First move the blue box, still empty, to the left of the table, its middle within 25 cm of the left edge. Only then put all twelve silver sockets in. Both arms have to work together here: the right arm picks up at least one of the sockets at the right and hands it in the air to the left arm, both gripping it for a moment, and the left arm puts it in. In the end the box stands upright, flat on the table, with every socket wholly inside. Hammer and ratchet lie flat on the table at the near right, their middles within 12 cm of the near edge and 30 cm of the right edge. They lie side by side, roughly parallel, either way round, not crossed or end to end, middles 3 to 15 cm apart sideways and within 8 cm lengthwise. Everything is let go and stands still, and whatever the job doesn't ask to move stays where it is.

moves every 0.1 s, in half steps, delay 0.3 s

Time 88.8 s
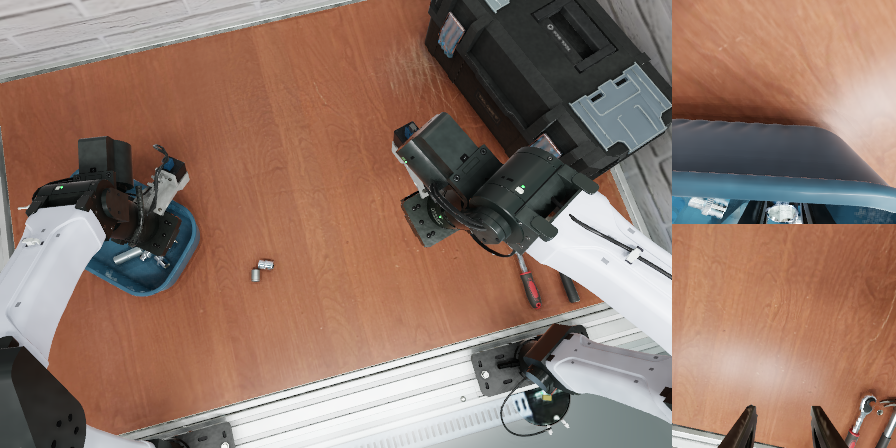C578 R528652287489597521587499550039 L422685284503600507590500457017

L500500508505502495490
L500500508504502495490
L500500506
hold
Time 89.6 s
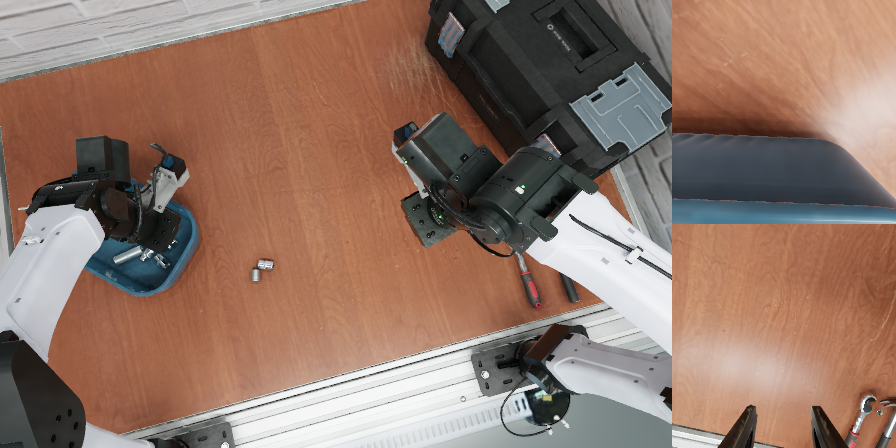C578 R528652287489597521587499550039 L422685286506599510590499456017

hold
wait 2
L498498501502500501514
L498498501502500501514
L500464484492494500511
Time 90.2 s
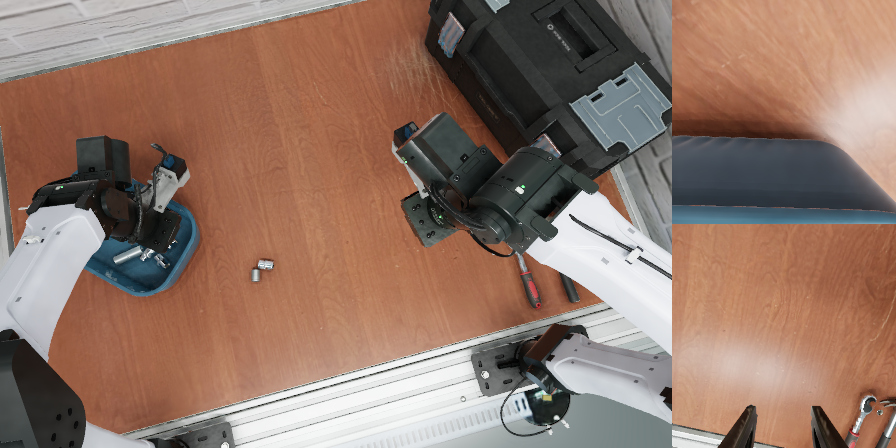C578 R528652287489597521587499550039 L422685286506599510590499456017

L502430463484488500500
L521384477489476501519
L538354490500466506519
L585382471500462508510
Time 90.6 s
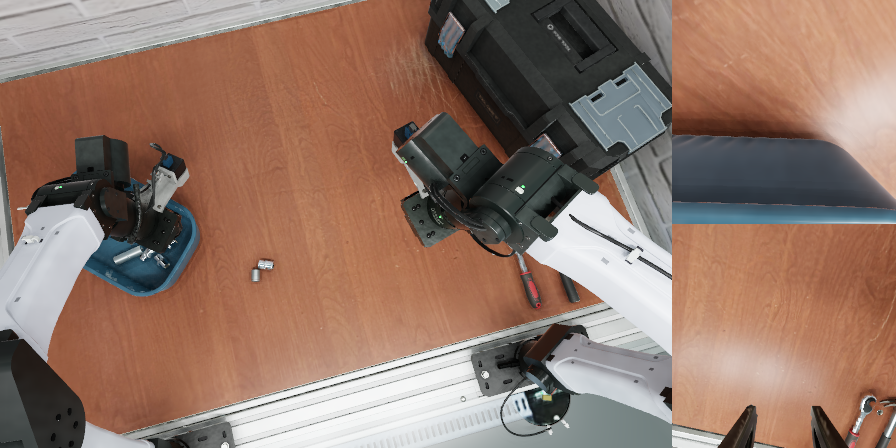C578 R528652287489597521587499550039 L422683285506599508590498457030

L629426446494460507500
L653474425486458505500
L653502425484456504500
L640524434489460503500
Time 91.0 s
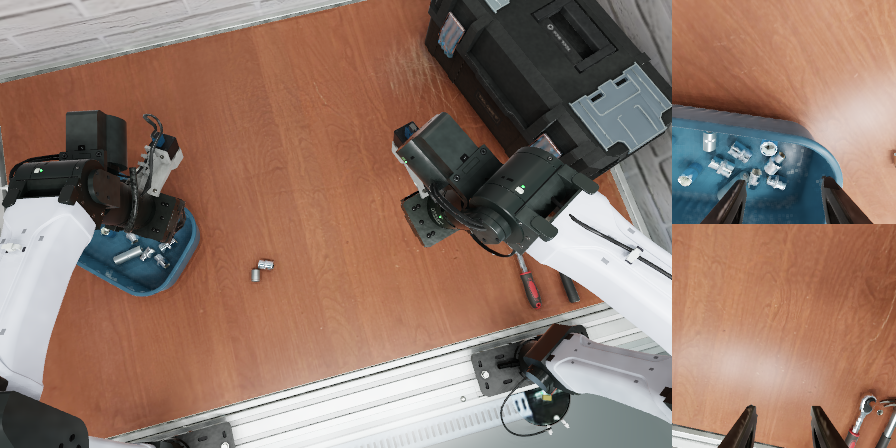C578 R528652287489597521587499550039 L430667286504599511594500467048

L630538448495466503500
L581568460495470505500
L540592476494474507500
L504594486494478509500
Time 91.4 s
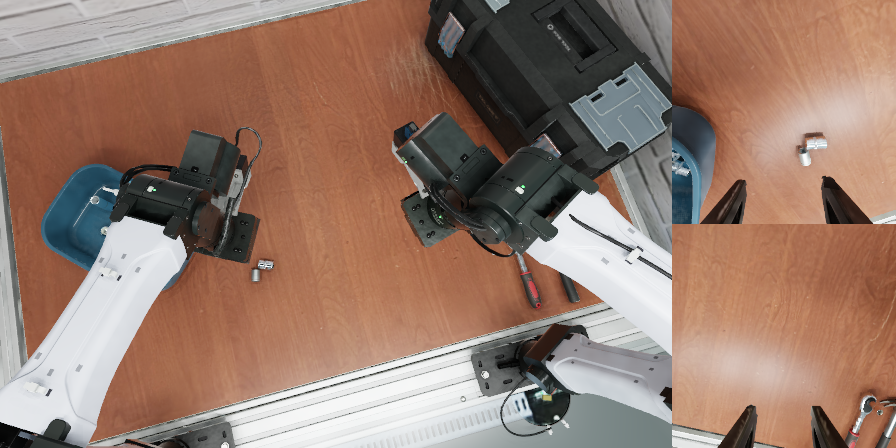C578 R528652287489597521587499550039 L461669274504600504598497479048

L489578493496484507500
L494550500503490505500
L495534503505494504500
L493524502503494505500
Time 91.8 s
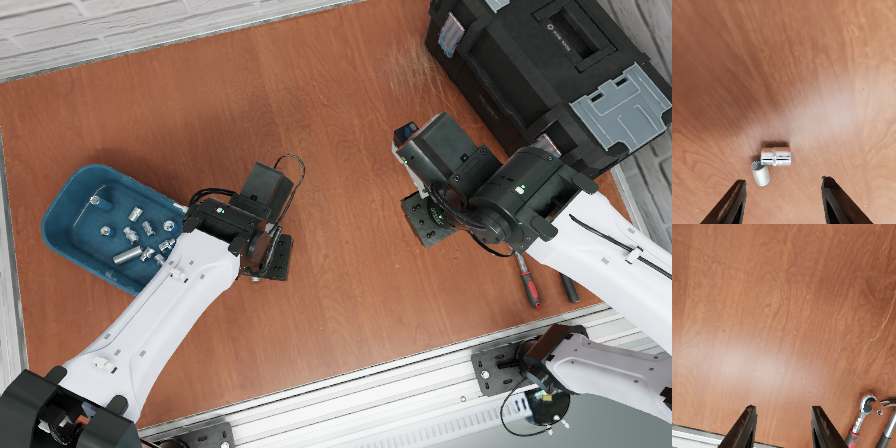C578 R528652287489597521587499550039 L466683269502600497599498487048

L492522498500496506500
L491516495500496506500
L489512493498496506500
L489508493498496506500
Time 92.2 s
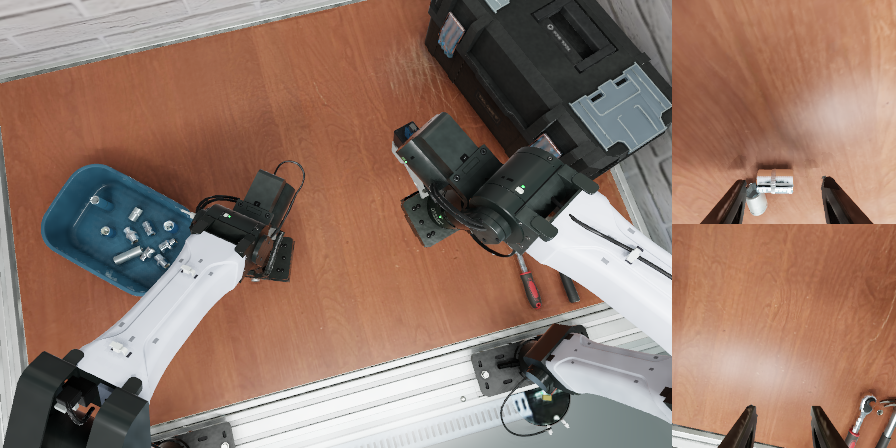C578 R528652287489597521587499550039 L467687270502600499599497488048

L489506493498498506500
L489506493498498506500
L489506493498498506500
L491506494498498506500
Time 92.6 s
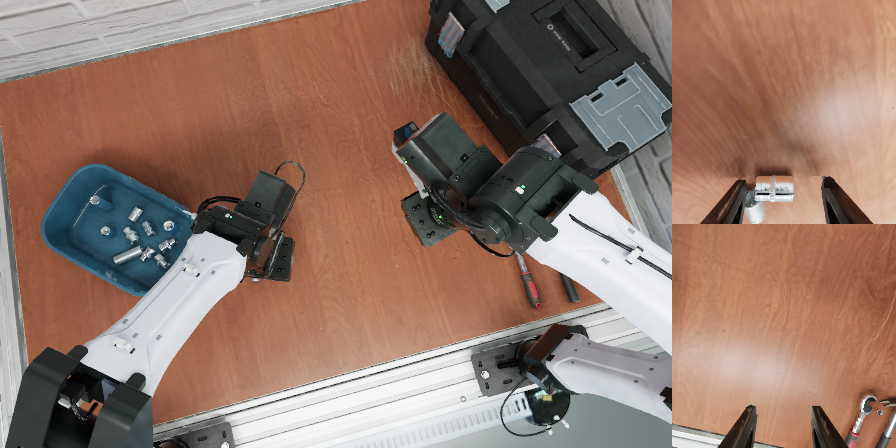C578 R528652287489597521587499550039 L467687270502600499599497488048

L493504496498498506500
L495502496
L497500497
hold
hold
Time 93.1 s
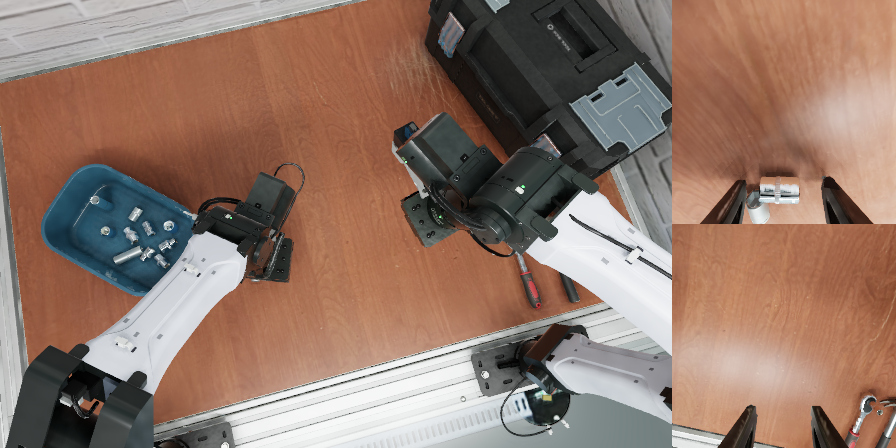C578 R528652287489597521587499550039 L466688270501600499599499489048

hold
hold
hold
hold
hold
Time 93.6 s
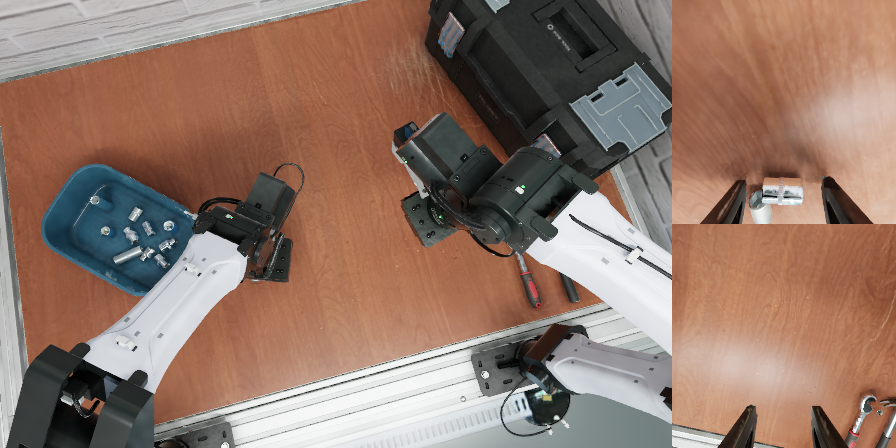C578 R528652287489597521587499550039 L465688269500600499599500490048

hold
hold
L501498502502500499464
L501500502502500499464
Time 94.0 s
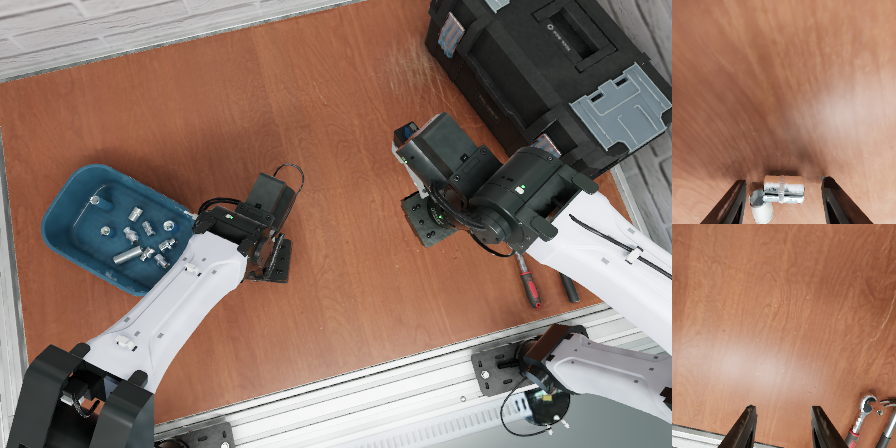C578 R528652287489597521587499550039 L465688269499600498599501490048

L501500502502500499481
L501500502502500499489
L501500502502500499489
L501500502502500499489
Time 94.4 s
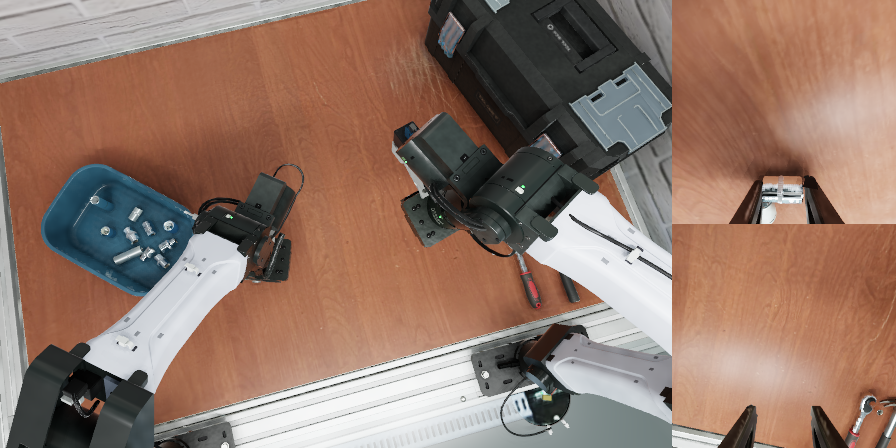C578 R528652287489597521587499550039 L465688269499600498599501490024

L487460494498496501490
L473420484493492504490
L448376507505478504490
L428340536521464499490
L388360553533446501490
L360396551532436503490
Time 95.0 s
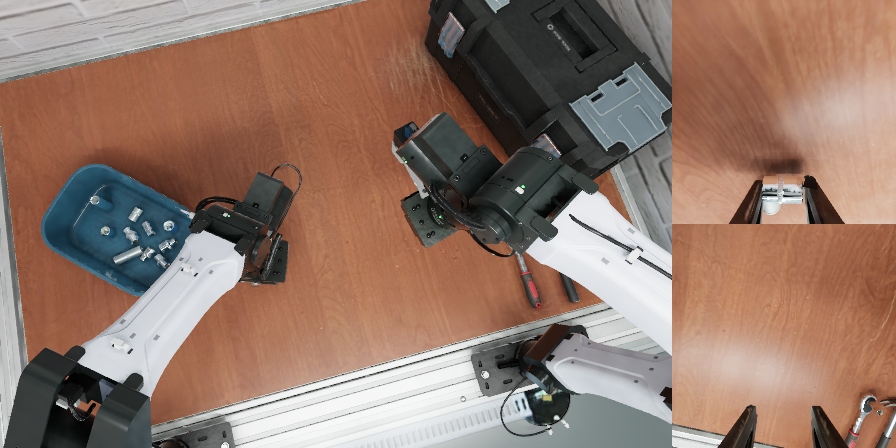C578 R528652287489597521587499550039 L462683268498600495600502493024

L341446538527428507490
L335474534524424511490
L338484533525424515490
L338482539529422516490
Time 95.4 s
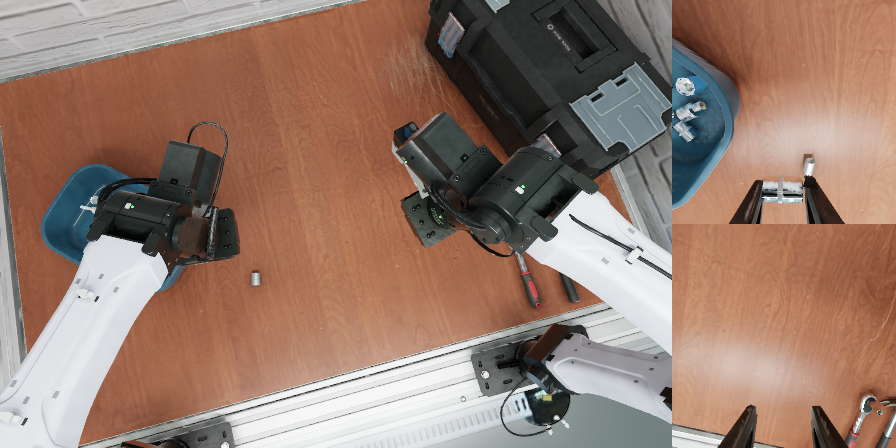C578 R528652287489597521587499550039 L442665277497599512597499525024

L336478555534424520490
L331478564535424522490
L337508568533432523490
L342538571531438523490
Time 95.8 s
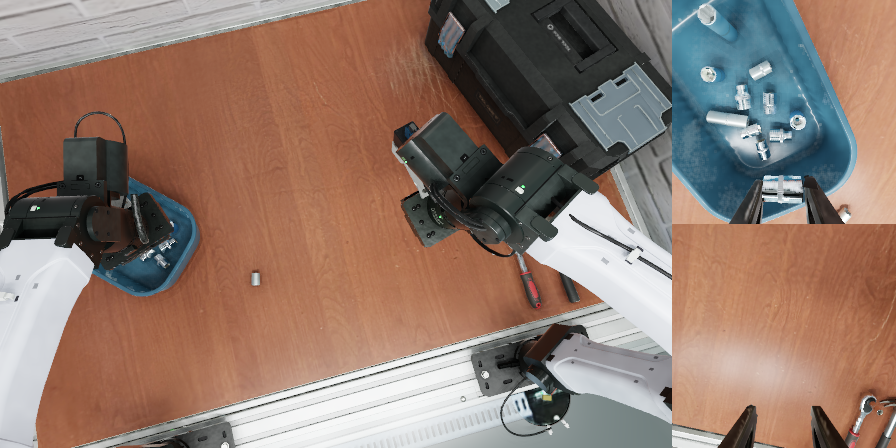C578 R528652287489597521587499550039 L416665280485597517578502562024

L380576552520454518490
L414600535511466513490
L450588517506482510490
L470568511502490507490
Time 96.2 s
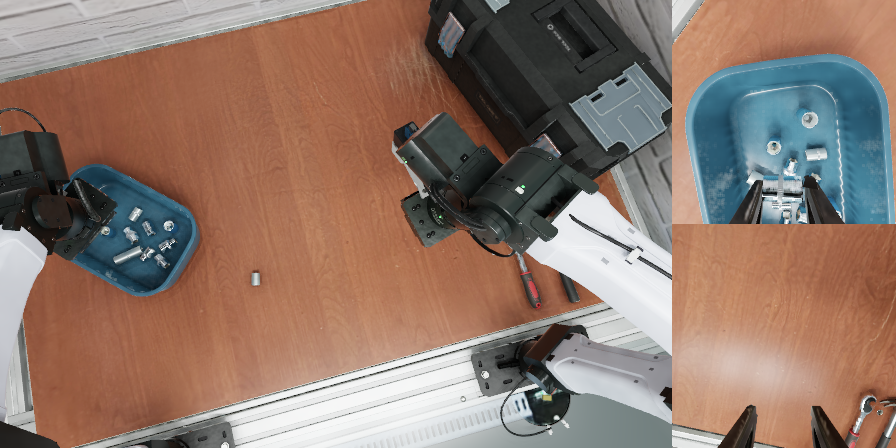C578 R528652287489597521587499550039 L395670286471594519556500583024

L479528515506494508490
L482504520508496508490
L484496514507498506490
L487498509503498505490
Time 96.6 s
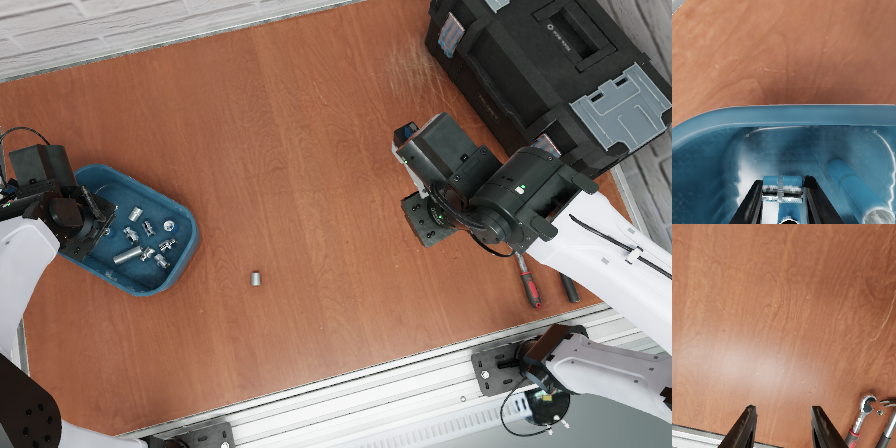C578 R528652287489597521587499550039 L388685287468593515547502588024

L488500505
L490500506
L490500506
L493500504
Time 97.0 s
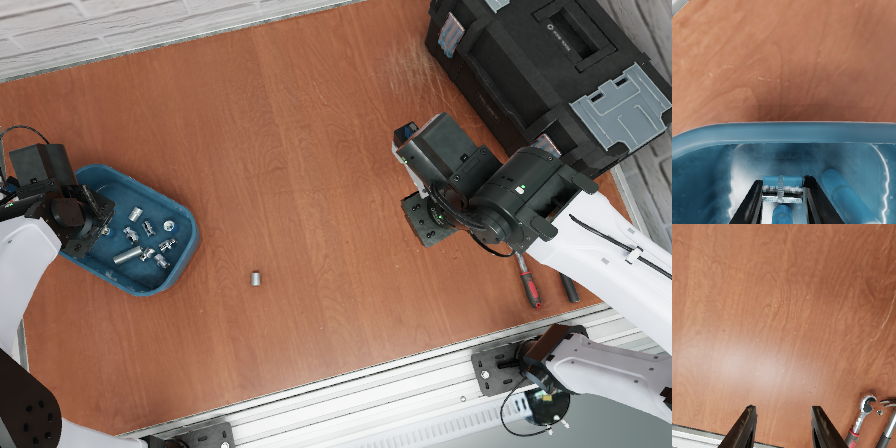C578 R528652287489597521587499550039 L387685288466593517547501588024

L495498505
L496496505
L498494506
L498494506
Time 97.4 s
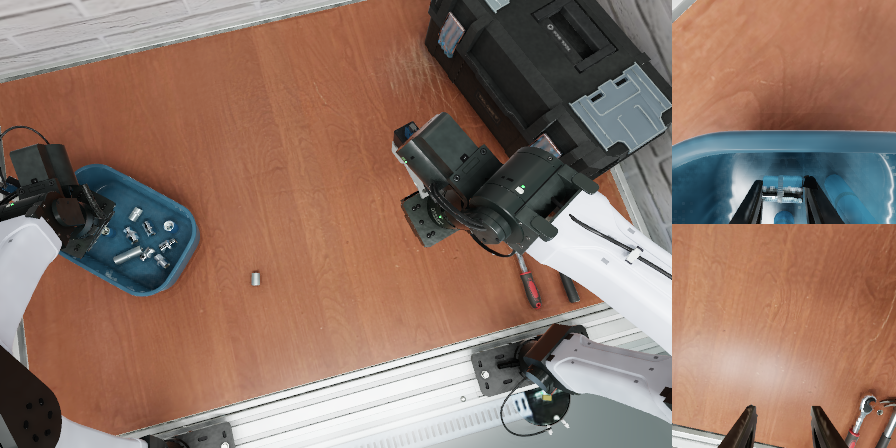C578 R528652287489597521587499550039 L387686288465592516546502589024

L498494506
L499496504
hold
hold
hold
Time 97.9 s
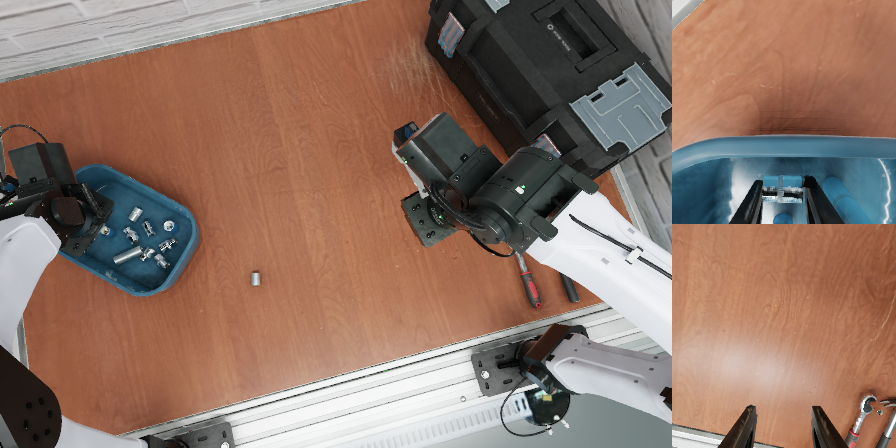C578 R528652287489597521587499550039 L386685288465592517546501589024

L501500498500500500514
L501500498500500500514
L517470482493504496511
L534440466486506492500
L565400466489520489500
